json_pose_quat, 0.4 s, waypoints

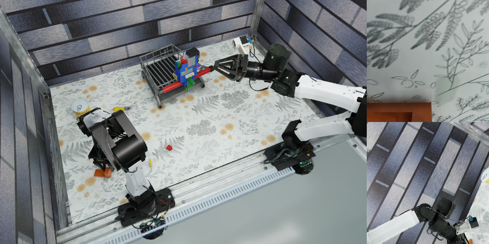R 244 -64 345, 49 87 7, 43 -17 -89, 38. L 186 395 35, -22 11 -97, -49 -87 1, 31. Camera -344 303 955, 55 -22 -81, -38 -92 0
{"right": {"position": [0.244, -0.064, 0.345], "rotation": [0.643, -0.681, 0.015, -0.349], "gripper": 0.038}, "left": {"position": [0.186, 0.395, 0.035], "rotation": [0.027, -0.960, 0.252, 0.123], "gripper": 0.031}}

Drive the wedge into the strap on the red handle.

{"right": {"gripper": 0.039}, "left": {"position": [0.187, 0.395, 0.034], "rotation": [0.027, -0.959, 0.253, 0.122], "gripper": 0.029}}
